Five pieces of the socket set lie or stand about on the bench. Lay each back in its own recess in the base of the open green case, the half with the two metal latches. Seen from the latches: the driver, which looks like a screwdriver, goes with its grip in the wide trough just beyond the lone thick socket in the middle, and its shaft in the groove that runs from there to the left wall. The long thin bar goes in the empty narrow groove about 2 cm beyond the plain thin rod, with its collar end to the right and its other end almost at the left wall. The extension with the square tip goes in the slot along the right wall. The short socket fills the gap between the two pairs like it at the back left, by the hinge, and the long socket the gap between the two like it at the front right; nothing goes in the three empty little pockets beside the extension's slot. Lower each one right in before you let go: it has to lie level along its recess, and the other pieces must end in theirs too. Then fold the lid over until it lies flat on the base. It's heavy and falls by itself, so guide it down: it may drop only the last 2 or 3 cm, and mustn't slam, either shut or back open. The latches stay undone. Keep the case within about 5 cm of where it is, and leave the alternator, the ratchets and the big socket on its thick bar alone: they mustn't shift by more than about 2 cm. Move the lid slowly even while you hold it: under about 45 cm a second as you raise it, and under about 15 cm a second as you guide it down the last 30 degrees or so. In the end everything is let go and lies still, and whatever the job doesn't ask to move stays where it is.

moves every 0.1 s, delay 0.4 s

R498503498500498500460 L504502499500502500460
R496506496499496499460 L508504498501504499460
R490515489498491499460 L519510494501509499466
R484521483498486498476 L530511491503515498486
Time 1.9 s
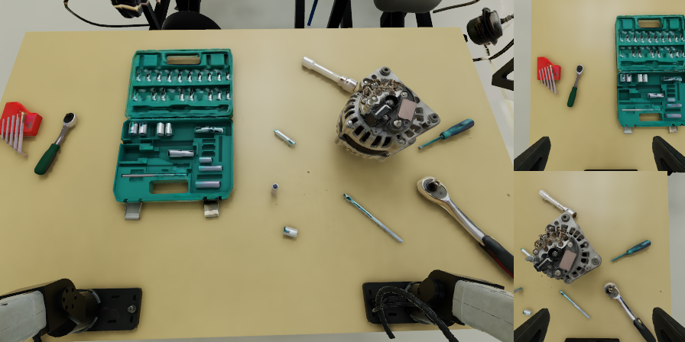C570 R588569310498588548600502500094 L413568308501587550600498500094

R479525479499482497485 L540510489506520497493
R477525479500479497500 L543508489508521496500
R480519485502481498500 L537505492508519496500
R481522487502481498500 L537506494508519496500
R479525487501481499500 L538507494508519495500
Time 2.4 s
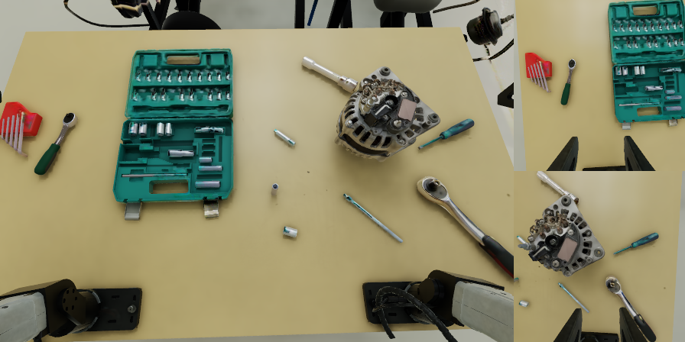C570 R586576306495591542600502507033 L418574306506589546600497492042

R479525487501481499500 L537507493507519495500
R479525486501481499500 L537506493507519495500
R479527486501481500500 L538506493508519495500
R479527486501482500500 L537507493507519495500
R479528486501482500500 L537507492507519495500
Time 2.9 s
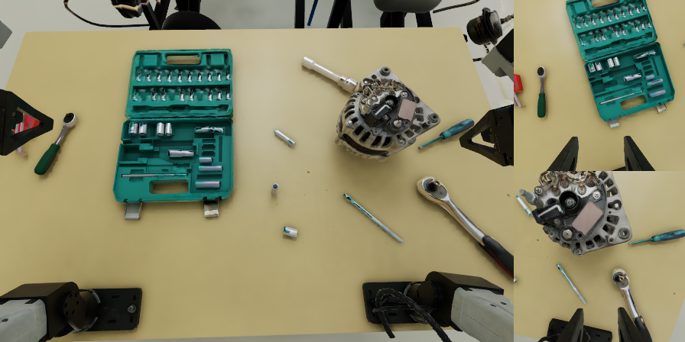C570 R579588297490593536596499528031 L432580301520587546595494470042

R478530486501482500500 L538506493507519494500
R479530486501482500500 L538506492507518494500
R480531486500483500500 L538506492507518494500
R482532487501483500500 L538506492507519494500
R482532488500484500500 L537506492507518493500
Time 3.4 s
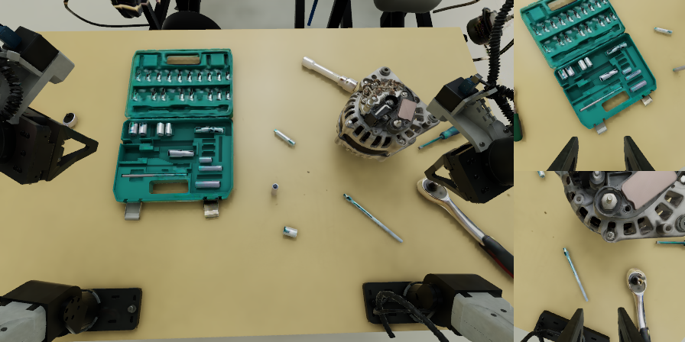C570 R572601290486595529588498548031 L444587298532584543586492450042

R484532489501486500500 L540507491507520493500
R485531492501487500500 L543507490507521492500
R489525495502490500500 L538504492507518493500
R492517498503493501500 L539505492507519492500
R494511501503495501500 L541506492507520492500
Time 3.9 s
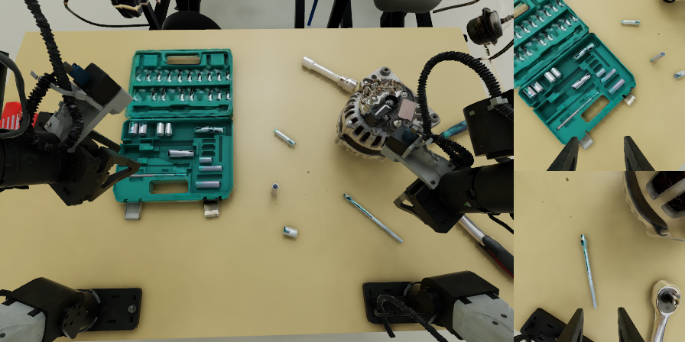C570 R565615283482596521576500566031 L458593293544582536573491432042

R496508501503496501500 L537506492506518493500
R497505500502497501500 L539508492505519493500
R498502500502497501500 L542510491505520493500
R498501499 L538509491504519493500
R498501498 L540510490504520493500
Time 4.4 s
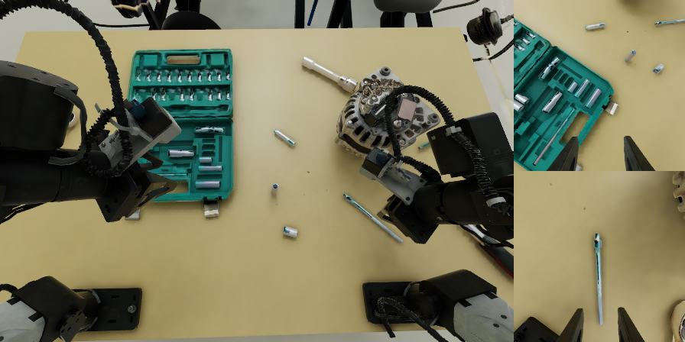C570 R562624280481596518569500572031 L471599289555578528555491417042

R498501498 L542509490505520492500
R498501498 L539508490505519493500
R498500499 L540509489504520493500
L542509489505521492500
L538508489504519492500
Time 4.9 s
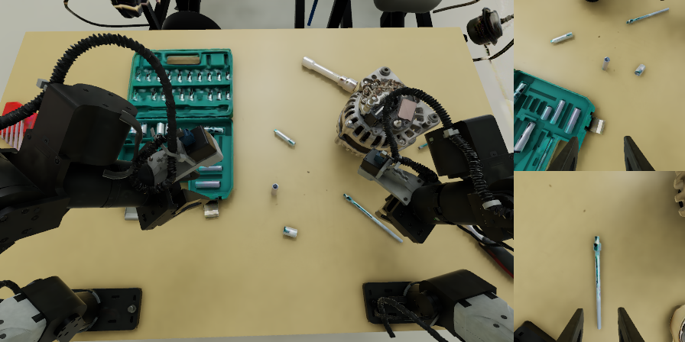C570 R562625281480596520568499573031 L484605285563576518535492407042

L539509487504520492500
L541509487504521492500
L538508487503520493500
L538508487503520492500
L538502490504519491500
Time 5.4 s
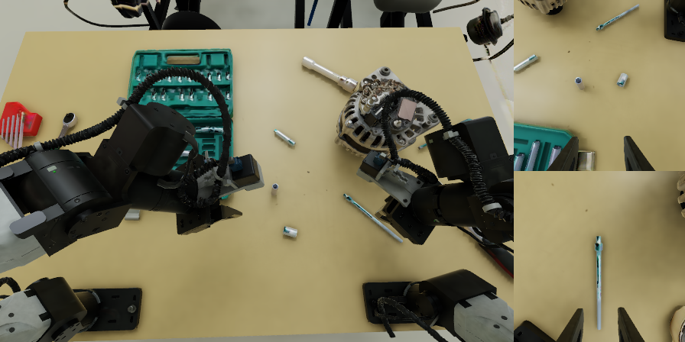C570 R561625280480596520567498574031 L497612281568573505514494401042

L539498491505519490500
L534493494504515490500
L530491495504513490500
L526492495503512491500
L525494495503511492500
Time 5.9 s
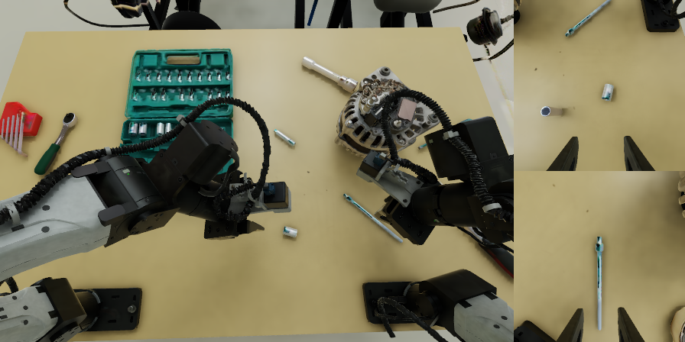C570 R561625280480596520567499574031 L508621276568573491493494400042

L522494495502510493500
L521493495502509493500
L520492496501508493500
L518493496501508494500
L517495496501507494500
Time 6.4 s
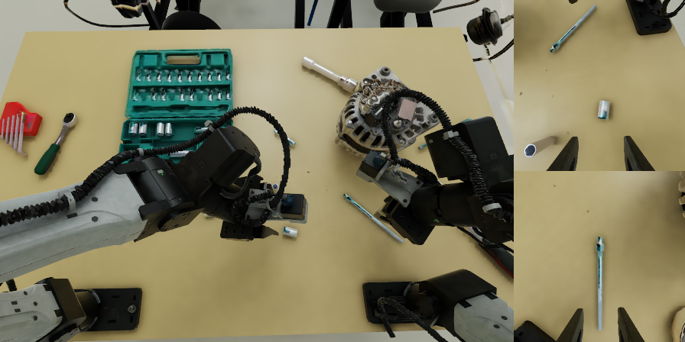C570 R561625280479596520567499574031 L515625274570570485481498402042

L516495496501507494500
L514493496500506494500
L512492496500505495500
L511490496500505495500
L511490496500504495500
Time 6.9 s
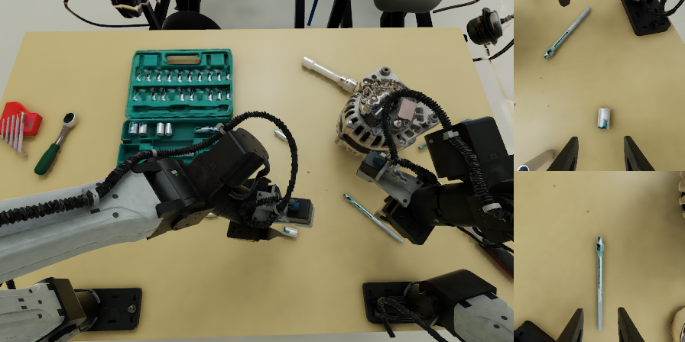C570 R561625280479596520567499574031 L517626274570570483477499403042

L511490496500504495500
L511491496500504495500
L509492497500504496500
L507494499500503497500
L503497499
hold
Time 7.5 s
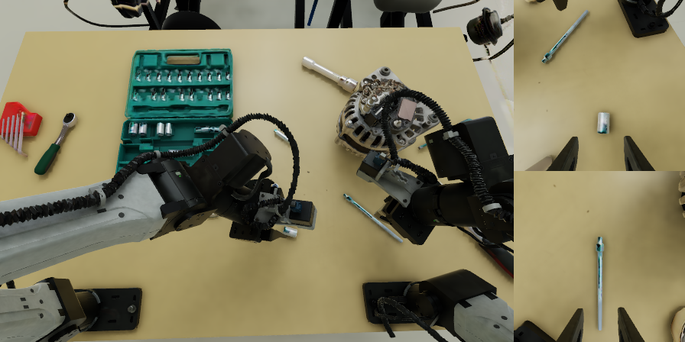C570 R561625280479596520567499574031 L519626273571568482475500403042

hold
hold
hold
R500504500 L499505500
R500508500 L500509500
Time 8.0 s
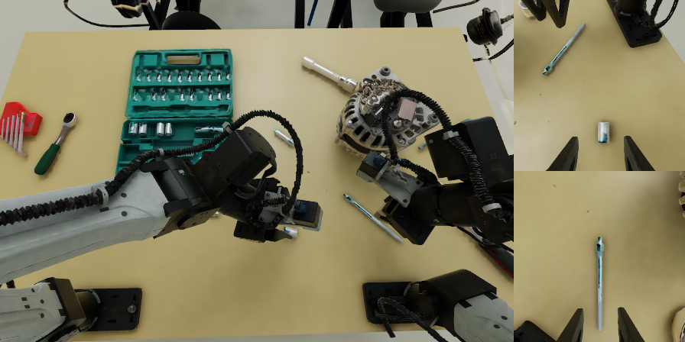C570 R561625280479596520567499574031 L521624272573566479472501404042

R500518500499501499500 L500518499499500502500
R499523501 L500524498
R499520502 L498522497
R500518504 L497521497499501502500
R500515506 L495521496
R500516505 L495522496
R501514505 L494520495
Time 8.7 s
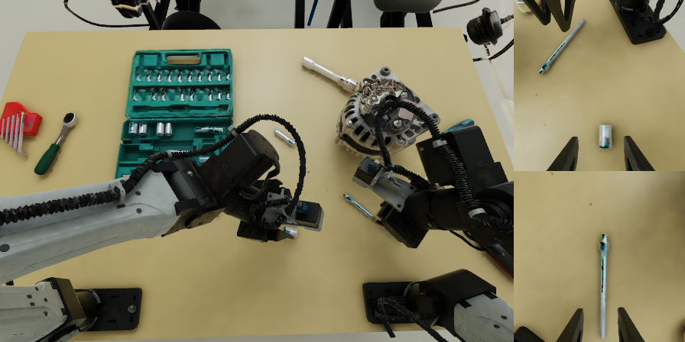C570 R561630279480596518566500575031 L522628273572566479471500404042

R501510505 L493516495
R501509505 L493515495
R501510504 L493516495
R501512502 L493518495
R502510502 L492517495498500503500
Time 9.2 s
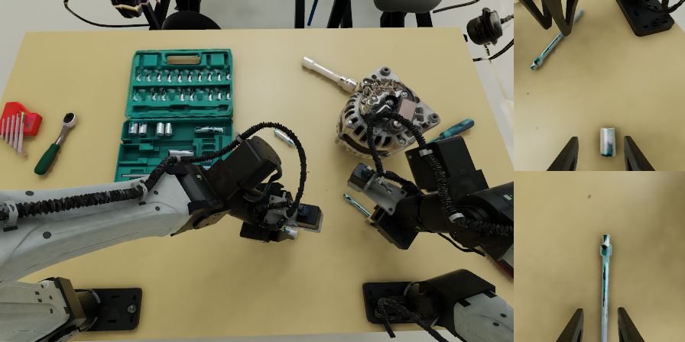C570 R561636279479596518566500575031 L523633273572566478471500404042

R501508502 L492515495
R501505503 L492512495
R502504502 L492511495
R502503501 L492511495
R502503501 L491511494
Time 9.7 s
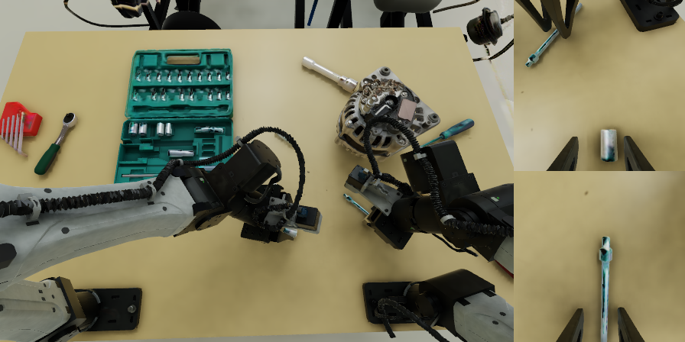C570 R561639279479596519566500575031 L523635273572566478471500404042

R502503500 L491511494498500503500
R502503500 L491510494498500503500
R502502500 L492508495
R502501500 L496505498
R502501500 L498503499
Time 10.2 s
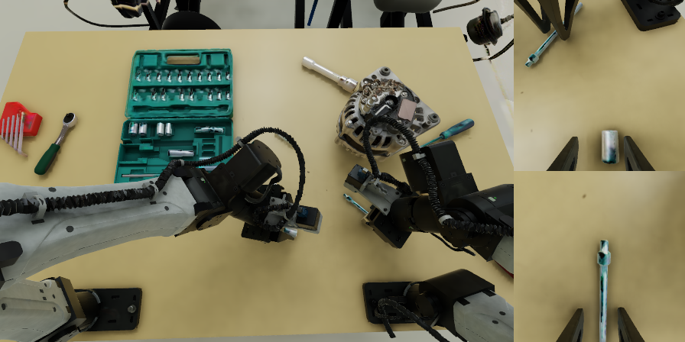C570 R560639280479596519566499575031 L523636273572566478471501404042

R502501501
R502501500
R502501500
hold
hold
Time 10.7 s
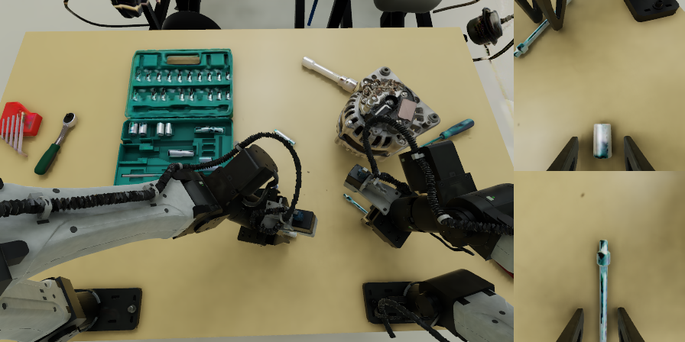C570 R560640280479596519567500574031 L522638272571567477470499404042

R501501500499500500495 L499500500500500500495
R501501500499500500495 L499500500500500500495
R500500500500500500492 L499500500500500500492
R500500500500500500492 L500499500500500500492
R500500500500500500492 L500499500500500500492
R500500499499500500492 L500499500500500500492
R500500499499500500492 L500499500500500500492
R500500499499500500493 L500499500500500500492
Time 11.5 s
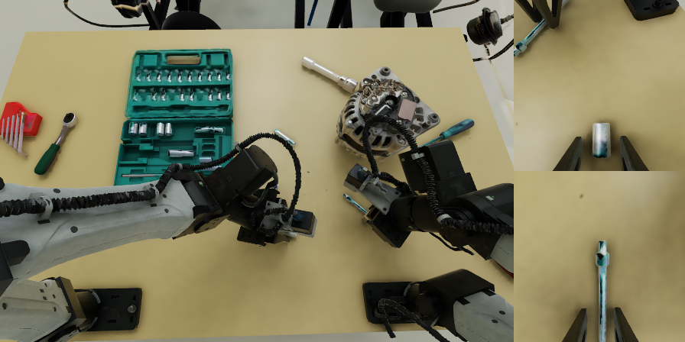C570 R560640280479596520567499574023 L521638271570567477470499405033

R501500499499500499495 L500499500500500500492
R501500499500500499495 L500499500500500500492
R501500499500500499495 L500499500500500500493
R501500499500500499495 L500499500500500500493
R502501499499500499495 L500499500500500500495
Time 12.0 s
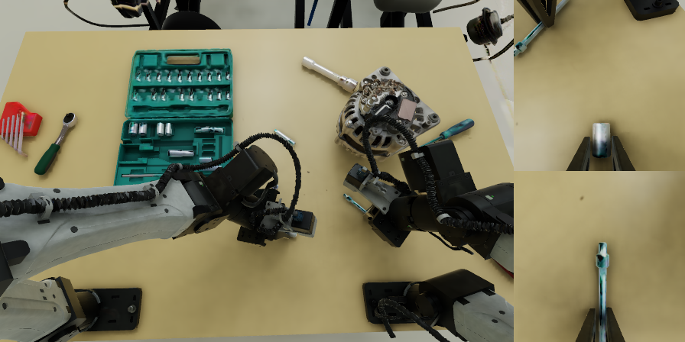C570 R560640280479596519567500574008 L521638271570567477470499405019

R502501499499500499506 L500499500500500500495
R502500499 L500494501500497500506
L500488501499494501500
L494477505498487503500
L489466509497480505500
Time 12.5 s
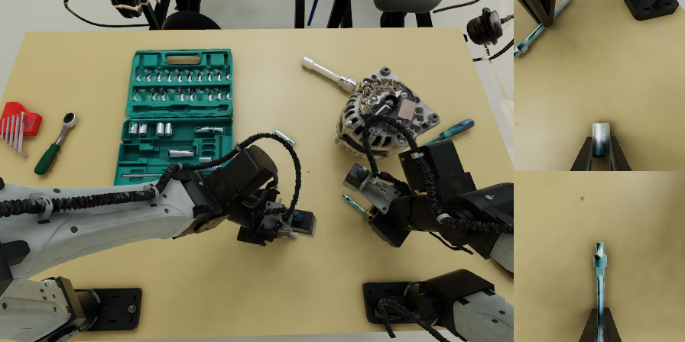C570 R560640280479596519567500574006 L521638271570567477470499405016

R501496499 L480462518496476506500
R501493499 L472467525495474507500
R501492499 L472481523495477507500
R496483499499502499500 L467486527495476508500
R492473498498504499500 L465486528495475508500
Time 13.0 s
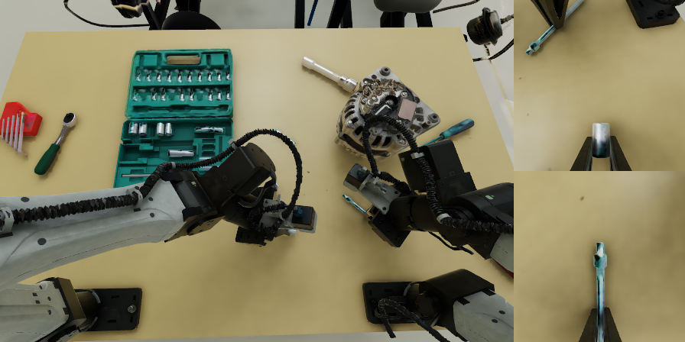C570 R560640280479596519567500574006 L520633272571568482479496402016

R490471498498504500500 L468486524496478507500
R481466498498509502500 L467487525496477507500
R475464494497513502500 L466489525496477507500
R473464494497514502500 L468489525497478507500
R469467493496519501500 L467487527497478506500
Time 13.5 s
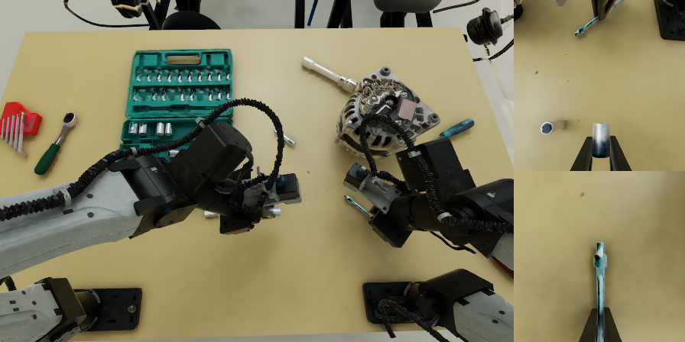C570 R560637280483597518568498574006 L511625280569572495503490401016

R468472490494523500500 L467486528498477506500
R468476489494522500500 L470485528498478505500
R467478491496525500500 L469481530499477505500
R464480491497527499500 L469479532499476505500
R467483492497525499500 L472478530501478505500
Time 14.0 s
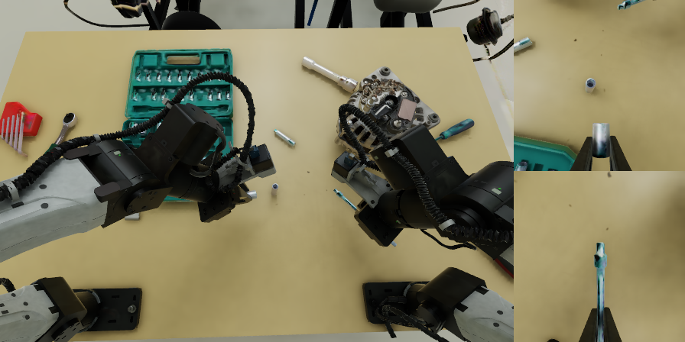C570 R550627279485597517574500567006 L499623288563577505526485405016

R466485493498526500500 L470479531501478505500
R465487493499528500500 L467481531500477506500
R468488493500524500500 L469482529500478505500
R465491492501524500500 L468483530500478505500
R464493492502525500500 L466486529499477506500
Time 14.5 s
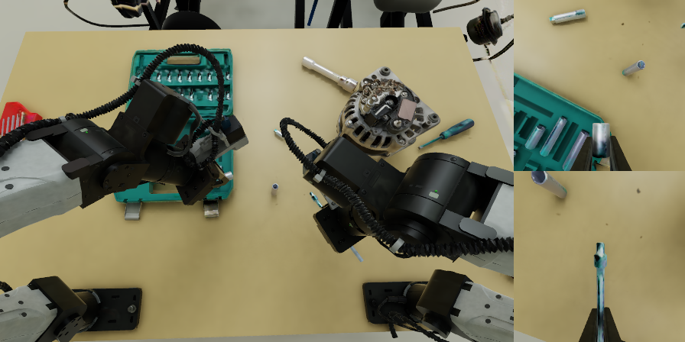C570 R535622275492599514587500550006 L488622296555582514549482415016

R467494493502523500500 L468487528500479506500
R465498493503523500500 L467489529499478507500
R465500493504524501500 L466492528498477507500
R466500493504522501500 L467493527498478507500
R465504493505522502500 L466495527497478508500
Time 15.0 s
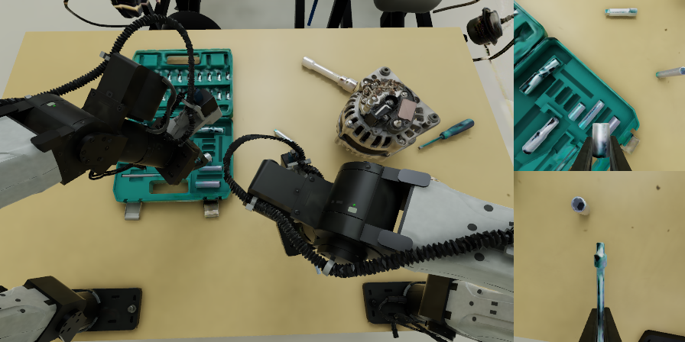C570 R521622272498599516596497527006 L477619305546586523568483429016

R463508495506522503500 L466496527497478508500
R463510495506521503500 L466496527497478508500
R462515495506520504500 L461499528497475508500
R461518496507520506500 L458502530497474509500
R468512499506516506500 L464501525497478508500
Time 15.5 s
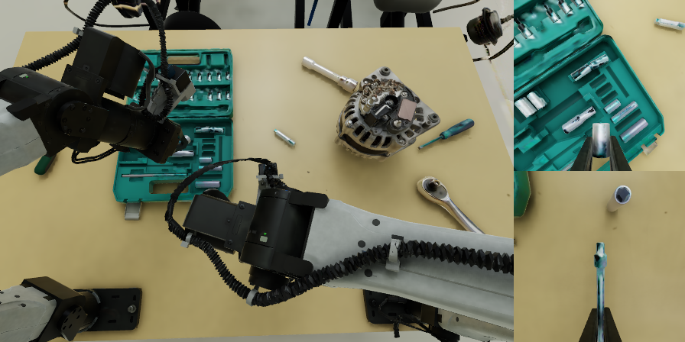C570 R508626269505598519600494504006 L467618314535589528583484446016

R476510500505512506500 L466503524497478509500
R482506501504509505500 L469503522498479508500
R484505501503506505500 L471503522498480508500
R486505500502504504500 L473506519498480508500
R488503500501502504500 L477506515499481508500
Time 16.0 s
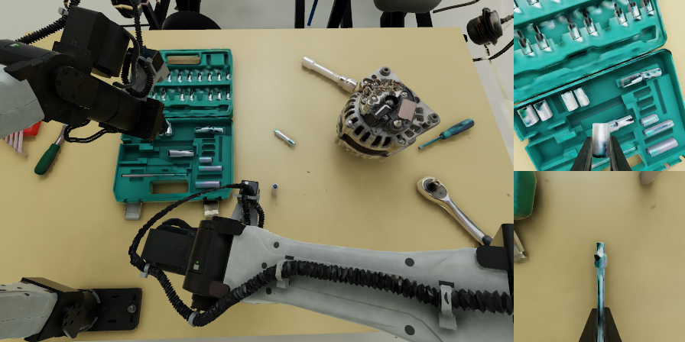C570 R497636266510597524598494484006 L456620322523593530594488468016

R490501500501502503500 L481506512499483508500
R492501500 L482504511500484507500
R494502500 L484503512500486507500
R495502500 L484502511501487506500
R495502499 L485502511501488506500
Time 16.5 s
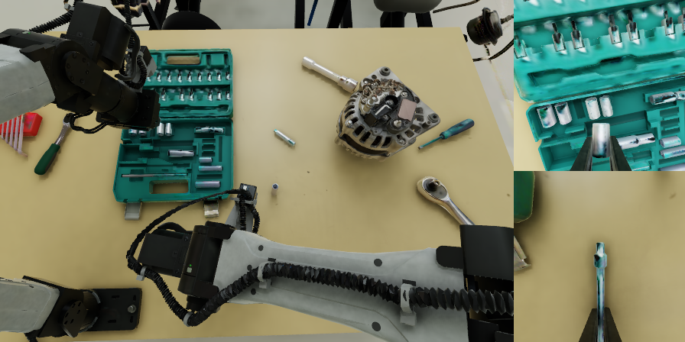C570 R494639266509596526597497478006 L450624327512595528598492485016

R496502499 L485502510501488506500
R497502499 L486501510502489506500
R497502498 L487499510502491505500
R497502498 L488496510503493505500
R498502498 L489496510503494504500
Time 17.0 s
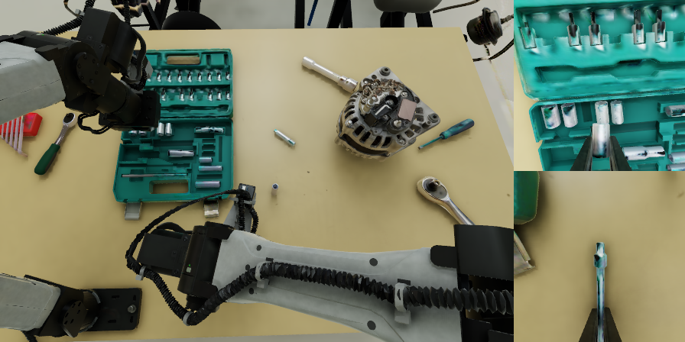C570 R493640267508596526597498477006 L448628328507596526600494495016

R498502498 L489496510503494504500
R498502498 L489496510503494504500
R498502498 L491496509503495504500
R498502498 L493496507502496503500
R498502498 L497498504
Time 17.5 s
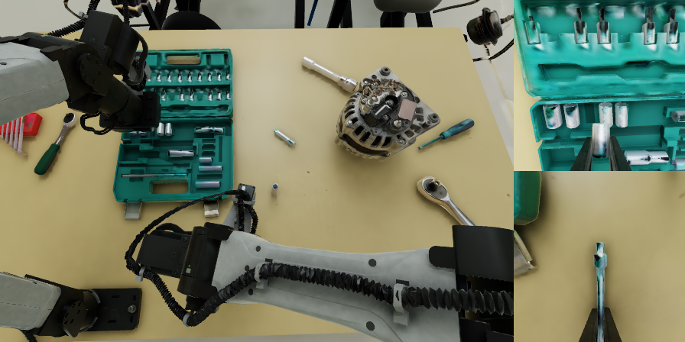C570 R493640267508596527597499477006 L447629328505597525600496499016

R498502498 L498499502
R499502498
R499502498
R499502498
R499502498
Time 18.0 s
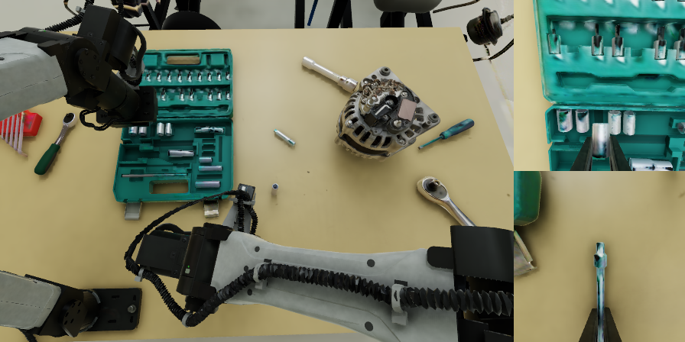C570 R493640267508596527597499476006 L444628330500596528600499504016

R499502498
R499502498
R499502498
R499502498
R499502498
R499502498499499500525 L500502499
R499502498499500500525 L500504499
R499502498499500500516 L500509499
R499502499 L499513500
R499499500 L499515500
R499496500 L500517499
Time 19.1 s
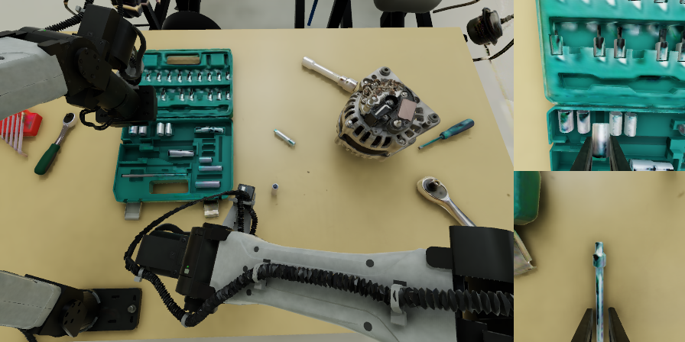C570 R493640267509596527597498477022 L444628331499596528600499505016

R499487500 L500518498
R499478500 L500518497
R507468500 L501515497
R517460500500501500500 L501513497
R535459499500503499500 L500510497
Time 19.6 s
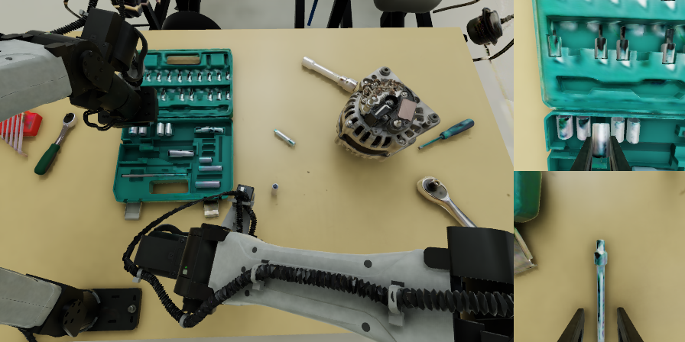C570 R493640267508596527597498477030 L443630331499596528600500505016

R545455499500505500500 L500509497
R549460499500506500500 L500509497
R554468499500507498500 L500509497
R558475500500508497500 L500509497
R562477500500509497500 L501507498
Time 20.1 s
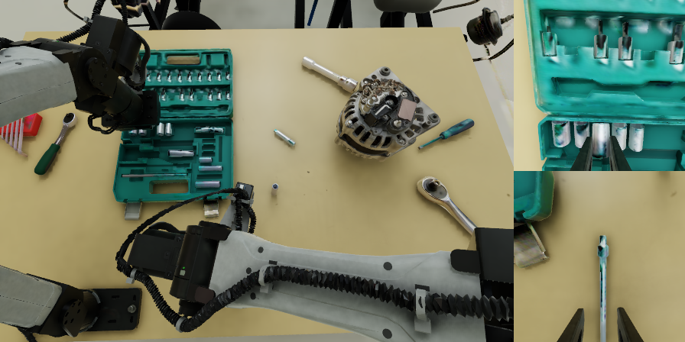C570 R493634266506596526597500476030 L444632331499596528600499505016

R551478500500508498500 L501504500
R551478502500508499500
R553481504499508498500
R562482505499509497500
R551482503500507498500
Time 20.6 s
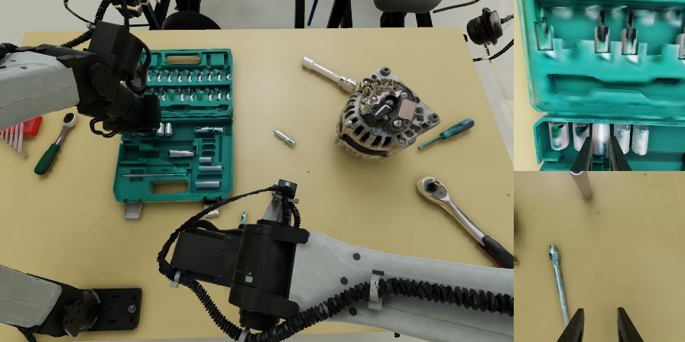C570 R509626265507597525595501469030 L443635330499596527600500505016

R551484504500506498500
R553487506499506497500
R561488510499508497500
R551488506499505497500
R550489505499503497500
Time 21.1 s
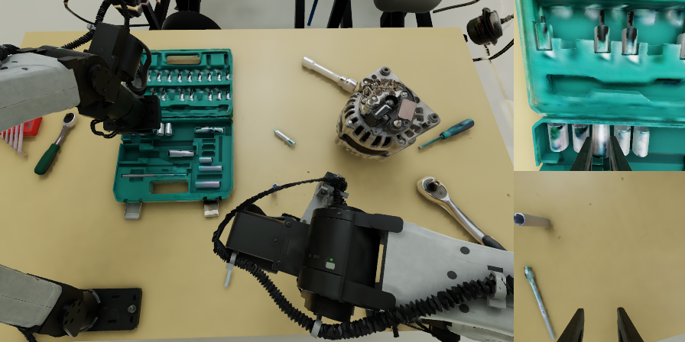C570 R522622267507597524592503460030 L443635330499596528600500505016

R552490506498503497500
R559491508498504496500
R550491504498502496500
R548492502498500496500
R550494502497501497500
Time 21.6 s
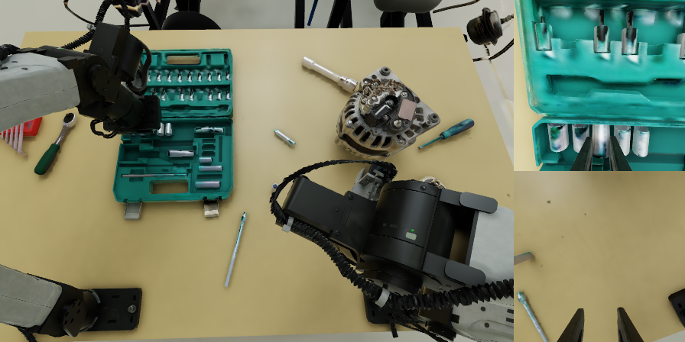C570 R537619272508597522586504449030 L443635330499596528600500505016

R556494505497503497500
R545494500497500497500
R541495500497498497500
R542497502497498498500
R548496507498501499500
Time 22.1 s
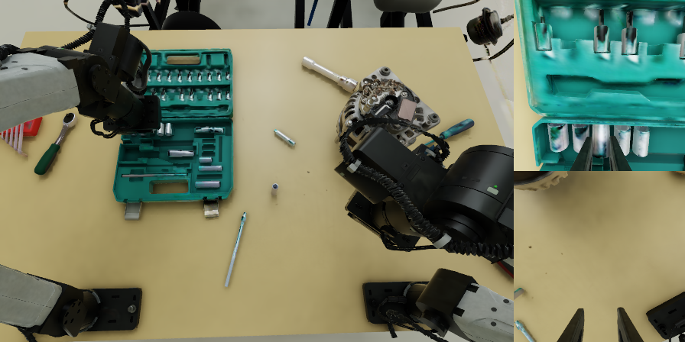C570 R553617279511597521579504439030 L443635330499596528600500505016

R537496503
R532495506499497500500
R531495512500497500500
R537495519501501500500
R528492519503499500500
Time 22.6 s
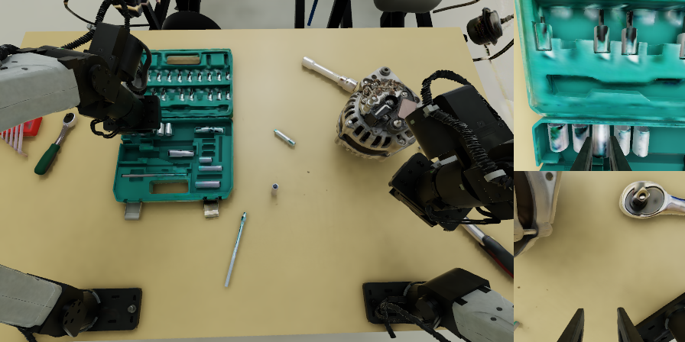C570 R570616285514598516572501430030 L443635330499596528600500505016

R526489524506499501500
R529488526506500501500
R536488530505502500500
R529489525505501499500
R527489526506500499500
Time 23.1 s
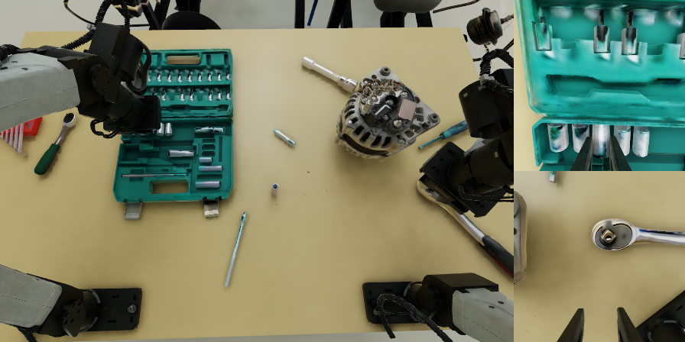C570 R583618288515599509567497426030 L443635330499596528600500505016

R529489527506501499500
R535489531505504499500
R528489526505502499500
R525490528505502499500
R525491530505503498500
